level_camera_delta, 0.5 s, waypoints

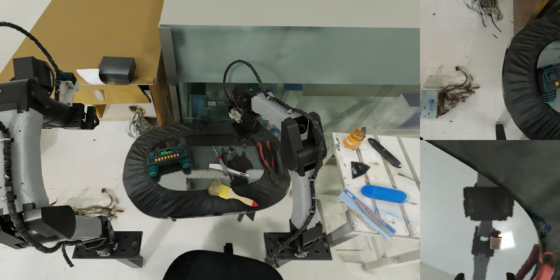R 145 812 557, -1 100 4, 89 -1 47, 30. L -365 560 435, 1 89 46, 100 0 -1, 93. Camera 872, 1 83 56, 100 -1 0

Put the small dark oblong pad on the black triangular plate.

R506517501495504498497 L500500500
